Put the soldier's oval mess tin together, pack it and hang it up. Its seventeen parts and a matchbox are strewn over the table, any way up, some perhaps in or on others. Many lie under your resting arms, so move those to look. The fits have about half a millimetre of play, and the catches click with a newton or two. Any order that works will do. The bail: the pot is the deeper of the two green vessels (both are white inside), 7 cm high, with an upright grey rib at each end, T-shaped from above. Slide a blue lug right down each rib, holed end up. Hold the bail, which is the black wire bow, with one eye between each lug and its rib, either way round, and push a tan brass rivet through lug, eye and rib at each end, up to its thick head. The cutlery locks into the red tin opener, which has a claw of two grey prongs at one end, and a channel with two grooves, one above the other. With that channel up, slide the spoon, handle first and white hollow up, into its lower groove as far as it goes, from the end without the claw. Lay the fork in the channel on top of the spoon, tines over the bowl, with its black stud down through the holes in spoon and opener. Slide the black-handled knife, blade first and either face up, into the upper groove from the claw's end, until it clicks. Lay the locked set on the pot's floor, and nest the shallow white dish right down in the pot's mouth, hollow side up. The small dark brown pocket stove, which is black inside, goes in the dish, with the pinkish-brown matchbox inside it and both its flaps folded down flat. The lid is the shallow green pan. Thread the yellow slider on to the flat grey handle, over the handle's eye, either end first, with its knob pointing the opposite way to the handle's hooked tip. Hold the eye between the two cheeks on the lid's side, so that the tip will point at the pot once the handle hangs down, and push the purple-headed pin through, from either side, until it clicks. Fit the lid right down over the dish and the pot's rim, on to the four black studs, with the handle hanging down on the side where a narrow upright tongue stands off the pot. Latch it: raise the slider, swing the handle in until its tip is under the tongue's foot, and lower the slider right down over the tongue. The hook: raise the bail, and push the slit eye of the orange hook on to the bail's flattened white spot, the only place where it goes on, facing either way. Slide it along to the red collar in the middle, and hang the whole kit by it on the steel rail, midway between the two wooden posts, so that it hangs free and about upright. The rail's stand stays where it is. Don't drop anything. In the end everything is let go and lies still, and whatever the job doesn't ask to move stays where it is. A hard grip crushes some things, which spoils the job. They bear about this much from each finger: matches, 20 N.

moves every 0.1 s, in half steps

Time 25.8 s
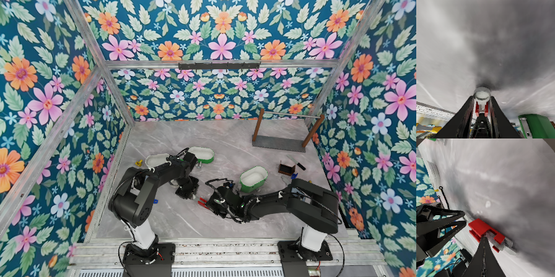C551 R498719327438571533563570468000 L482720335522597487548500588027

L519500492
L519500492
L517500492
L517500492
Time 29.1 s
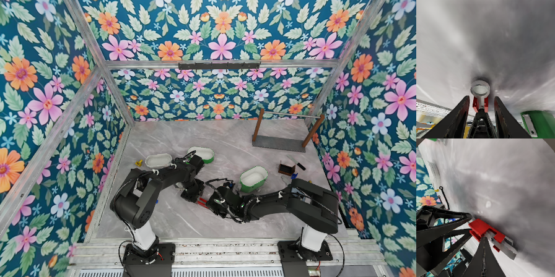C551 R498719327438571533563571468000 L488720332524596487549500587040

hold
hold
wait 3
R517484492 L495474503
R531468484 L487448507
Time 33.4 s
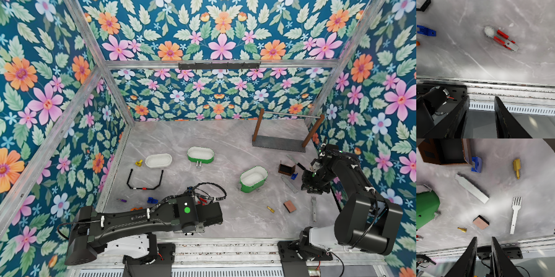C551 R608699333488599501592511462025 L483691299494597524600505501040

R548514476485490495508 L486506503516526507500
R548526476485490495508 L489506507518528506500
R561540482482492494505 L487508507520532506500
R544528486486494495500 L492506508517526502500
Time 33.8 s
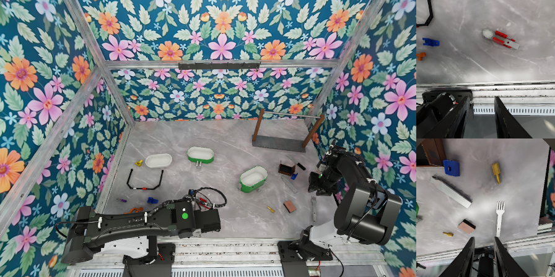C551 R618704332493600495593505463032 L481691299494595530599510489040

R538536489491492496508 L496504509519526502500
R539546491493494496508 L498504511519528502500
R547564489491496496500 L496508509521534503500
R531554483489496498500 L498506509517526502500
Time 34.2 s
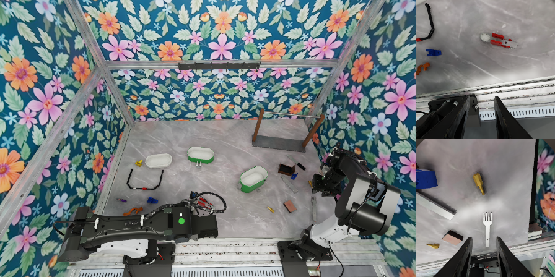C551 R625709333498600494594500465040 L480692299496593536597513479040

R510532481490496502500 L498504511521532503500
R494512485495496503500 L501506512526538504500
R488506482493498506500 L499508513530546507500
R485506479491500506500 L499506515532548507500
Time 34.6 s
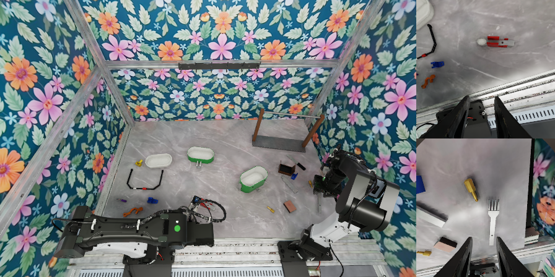C551 R628713334501600493594497466040 L479693299500589545590520461040

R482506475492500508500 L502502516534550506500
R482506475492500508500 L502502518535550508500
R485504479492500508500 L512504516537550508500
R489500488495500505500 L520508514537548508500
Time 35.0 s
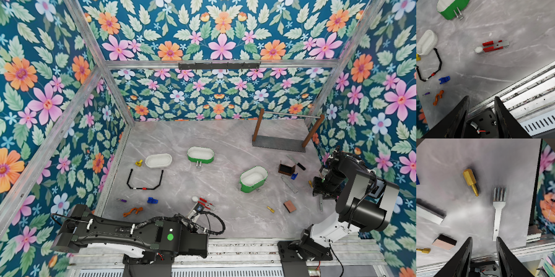C551 R627714331499599490594498467040 L479694300507582556576532444040

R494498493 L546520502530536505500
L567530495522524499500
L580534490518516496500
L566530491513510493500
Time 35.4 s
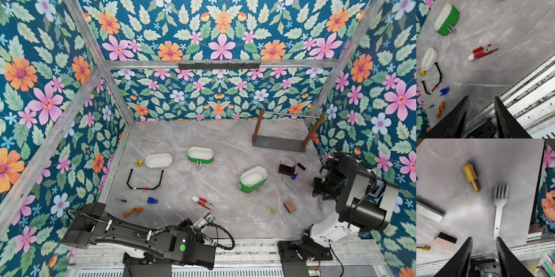C551 R626714331498599489594498467040 L485699299509578562566542438040

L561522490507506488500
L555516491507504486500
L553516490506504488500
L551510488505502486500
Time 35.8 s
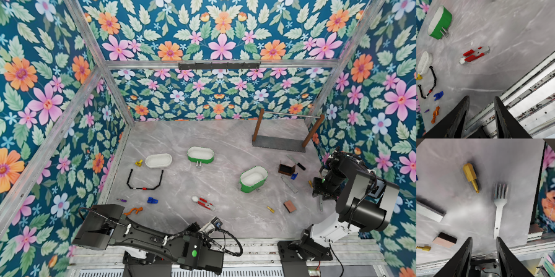C551 R626714331498599489594499467040 L492705298509577563564544437040

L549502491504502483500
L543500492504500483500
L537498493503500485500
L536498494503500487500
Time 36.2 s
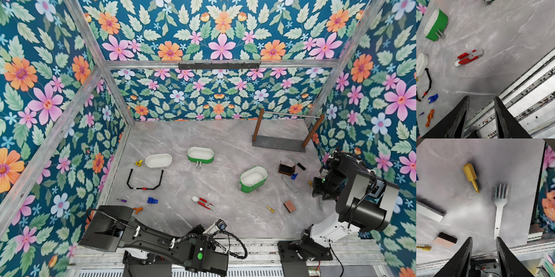C551 R626714331497599489594499466040 L496706297511577563564543437040

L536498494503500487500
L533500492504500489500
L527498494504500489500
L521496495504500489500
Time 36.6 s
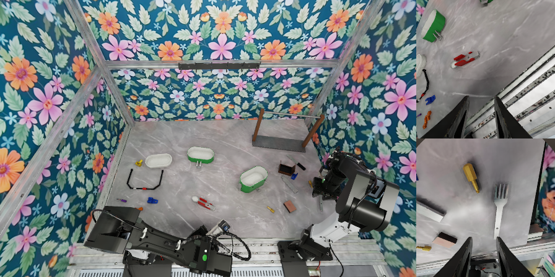C551 R626714331497599489594499466040 L499707296511577563564543437040

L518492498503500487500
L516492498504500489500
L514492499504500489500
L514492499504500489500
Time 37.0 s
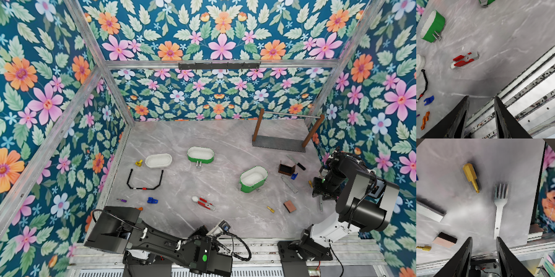C551 R626714331497599489594499466040 L499707296512576563565542437040

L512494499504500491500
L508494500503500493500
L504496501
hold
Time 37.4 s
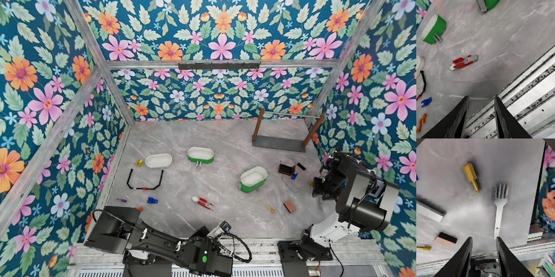C551 R626714331497599489594499466040 L501707296515575565566541437040

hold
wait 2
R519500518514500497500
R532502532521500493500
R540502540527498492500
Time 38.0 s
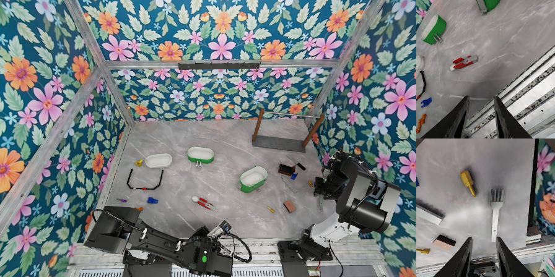C551 R629714332499600494594499466040 L501706296515575565567541438040

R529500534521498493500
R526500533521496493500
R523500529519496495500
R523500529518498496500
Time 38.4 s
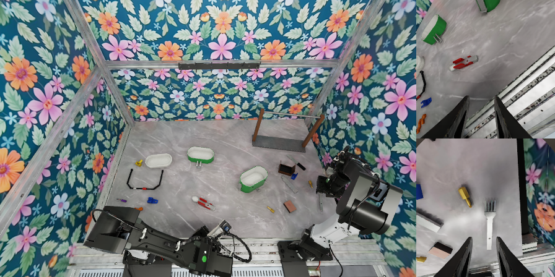C551 R632714335501600502594500466040 L501706296515575565567540438040

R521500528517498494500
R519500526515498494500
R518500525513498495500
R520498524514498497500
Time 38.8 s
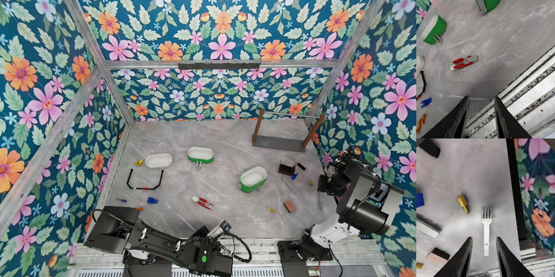C551 R635714338503600508594500466040 L501706296515575565567540438040

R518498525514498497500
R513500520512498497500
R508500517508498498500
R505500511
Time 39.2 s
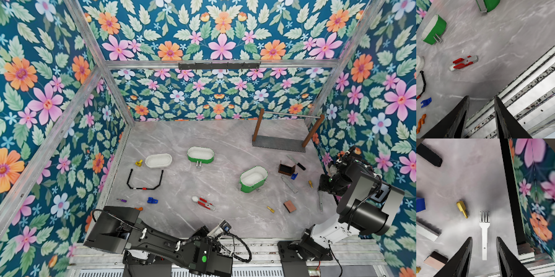C551 R637714339504599512594500467040 L501706296515575565567540438040

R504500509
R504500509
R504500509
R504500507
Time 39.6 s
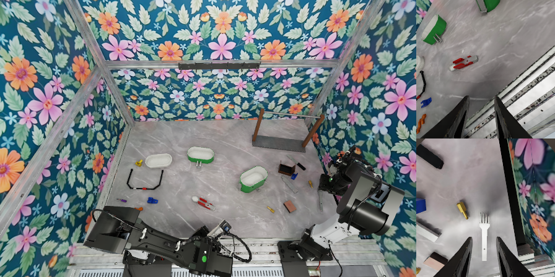C551 R637714340504599513594500467040 L501706296515575565567540438040

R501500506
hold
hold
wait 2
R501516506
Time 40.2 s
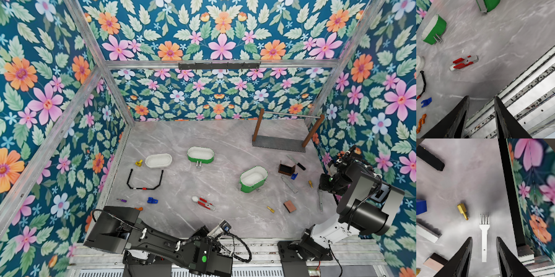C551 R637714340504599514594500467040 L501706296515575565567541438040

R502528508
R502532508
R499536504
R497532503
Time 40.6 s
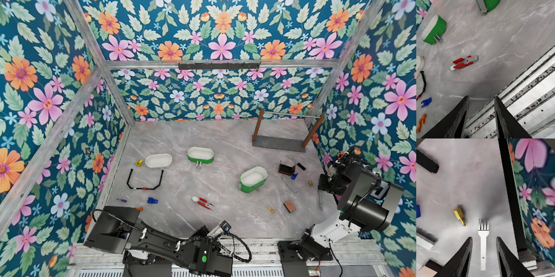C551 R638717342505599514594500467040 L501706296515575565567541438040

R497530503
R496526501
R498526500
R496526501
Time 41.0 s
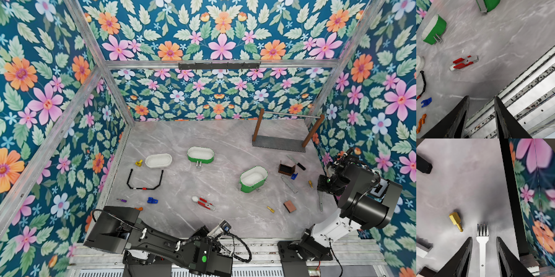C551 R639720342505599515594500467040 L501706296515575565567541438040

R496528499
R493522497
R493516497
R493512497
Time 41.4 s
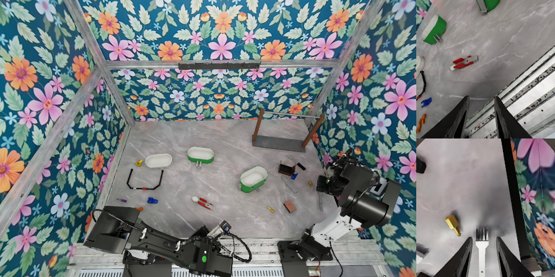C551 R639722343505599515594500467040 L501706296515575565567541438040

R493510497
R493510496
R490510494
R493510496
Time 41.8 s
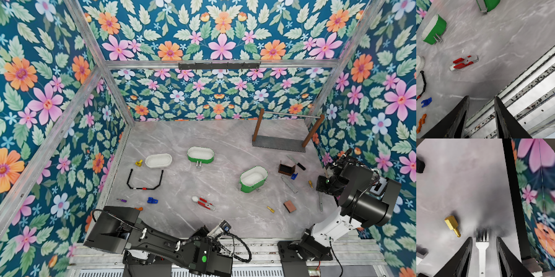C551 R639723343505599515594500467040 L501706296515575565567541438040

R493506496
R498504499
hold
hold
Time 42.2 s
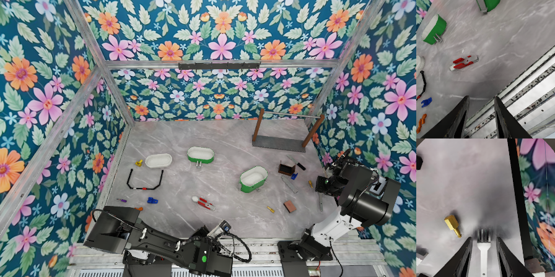C551 R638723342504599514594501467040 L501706296515575565567541438040

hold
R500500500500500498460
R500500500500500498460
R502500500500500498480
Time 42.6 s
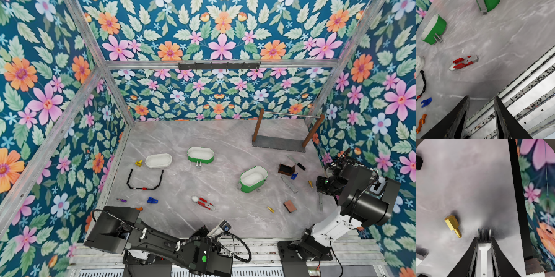C551 R638723342504599514594500467021 L501706296515575565567541437040

R502500500500500500480
R502500500500500500480
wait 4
R500470498
R496442499
R471406499502492500490
R451376501505486497490
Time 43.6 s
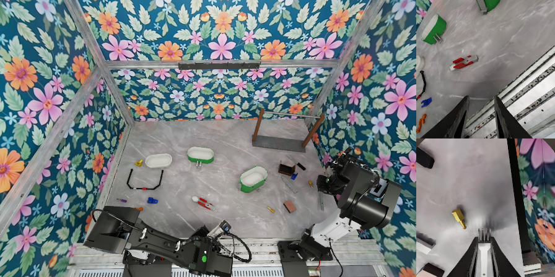C551 R636717342504599514595501468021 L501706296515575565567541437040

R421370498505478497490
R403380490502474500490
R399414480498476500490
R404440477496478501490
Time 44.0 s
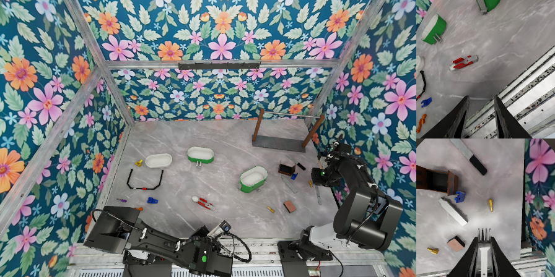C551 R624702343504598518598500482021 L501706296515575565567541437040

R409458478496480501490
R443470483498490500490
R443480483500490500490
R437486484501488498490
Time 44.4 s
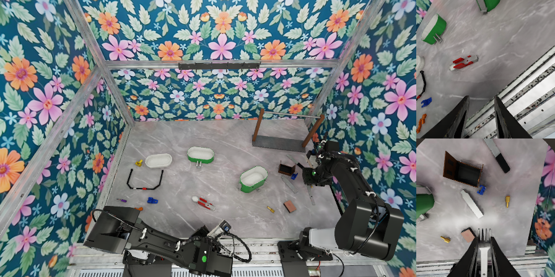C551 R610698342501598518600500494021 L501706296515575565567541437040

R418488482501480498490
R439490485501486498490
R443490486501490498490
R440492487503488497490
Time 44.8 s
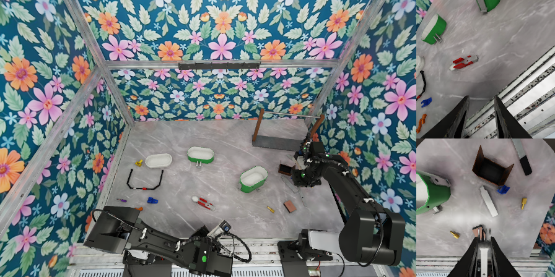C551 R598697341499598518600500505021 L501706296515575565567541437040

R423492487503482497490
R444490490503488497490
R447490492505492497490
R441490493505490497490
